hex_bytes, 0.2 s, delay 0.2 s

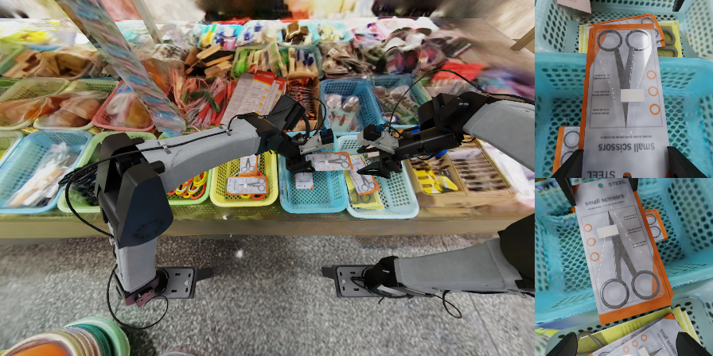R 287 412 273, -57 80 18, 25 -5 97, 75. L 136 433 285, 73 69 3, 2 3 -100, 64. Camera 575, -1 89 46, 100 1 0

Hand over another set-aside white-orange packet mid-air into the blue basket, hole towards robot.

76D80F7906BD80994B2F682E81A7DB92981A6AF614
